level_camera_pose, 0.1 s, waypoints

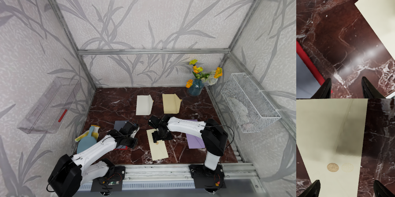R 88 838 310, -2 100 -2, 98 3 18, 83. L -103 830 291, 25 94 22, 88 -13 -46, 49. Camera 886, 0 78 63, 100 0 0
R522710328498600498598503518083 L474707323525594522588487454049

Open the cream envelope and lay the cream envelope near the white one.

R522710327498600498598503518084 L483706320538588530581485443043
